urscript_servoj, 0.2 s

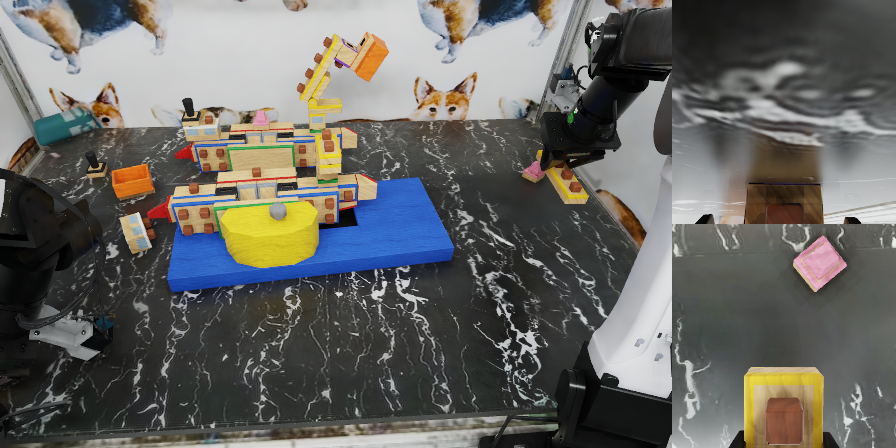R joints -21 106 85 -47 -7 -15, 417 -431 106, 37 -1 -93, -4 -100 0, 31. L joints -9 80 35 -61 -29 59, 136 364 26, -17 51 -84, -95 -31 1, 57. Camera -158 -35 505, 74 -4 -67, -6 -100 0
servoj([-0.3598, 1.8506, 1.4906, -0.8289, -0.1198, -0.2540]) # right
rq_move(169) # right
servoj([-0.1603, 1.4034, 0.6024, -1.0607, -0.5050, 1.0341]) # left
rq_move(99) # left

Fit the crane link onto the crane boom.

rq_move(255) # right
servoj([-0.1662, 1.3996, 0.5996, -1.0726, -0.5082, 1.0263]) # left
rq_move(208) # left
